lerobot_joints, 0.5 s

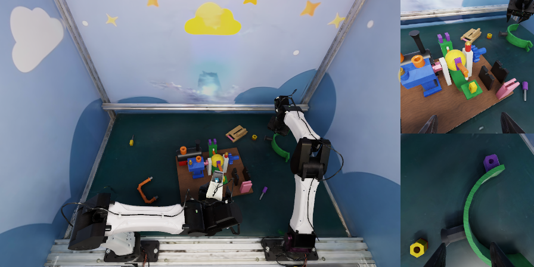R joints -2 133 119 -55 13 30, 538 -369 97, 35 -24 -90, -57 -82 0, 47. L joints -82 83 57 -26 -55 -49, 177 -18 194, 86 -25 -45, -26 -96 4, 67. Camera -132 60 879, 64 -2 -77, -1 -100 2
{"right_j1.pos": -2.4, "right_j2.pos": 133.0, "right_j3.pos": 119.5, "right_j4.pos": -55.4, "right_j5.pos": 12.8, "right_j6.pos": 29.5, "right_grip.pos": 49, "left_j1.pos": -82.1, "left_j2.pos": 82.8, "left_j3.pos": 57.5, "left_j4.pos": -26.2, "left_j5.pos": -54.9, "left_j6.pos": -48.8, "left_grip.pos": 70}

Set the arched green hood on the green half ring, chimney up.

{"right_j1.pos": -2.4, "right_j2.pos": 133.0, "right_j3.pos": 119.5, "right_j4.pos": -55.4, "right_j5.pos": 12.8, "right_j6.pos": 29.5, "right_grip.pos": 50, "left_j1.pos": -82.2, "left_j2.pos": 83.4, "left_j3.pos": 57.1, "left_j4.pos": -26.8, "left_j5.pos": -58.6, "left_j6.pos": -48.9, "left_grip.pos": 70}
